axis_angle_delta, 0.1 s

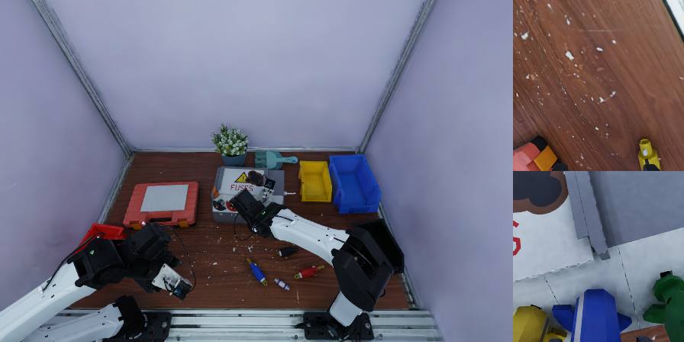R 332 -76 138, 70 -6 -71, -28 -94 -20, 43. L 109 176 170, 22 -27 -94, -80 50 -33, 43. Camera -117 -69 877, 64 1 -77, 0 -100 -1

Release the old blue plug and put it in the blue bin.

right position: 0.7 0.1 -0.5; rotation: -0.45 -0.17 0.87 1.4; gripper: 4.4
left position: 0.0 0.0 0.0; gripper: 4.4
